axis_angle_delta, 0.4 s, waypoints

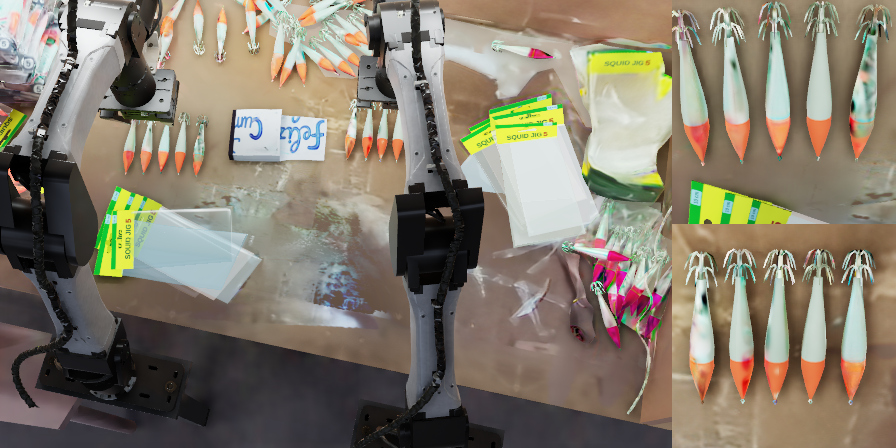R 450 -83 134, 9 3 -100, 16 -99 -2, 60. L 353 252 135, -1 0 -100, 15 -99 0, 59. Camera -75 -114 1168, 30 6 -95, 21 -98 0

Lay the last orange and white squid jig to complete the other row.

done
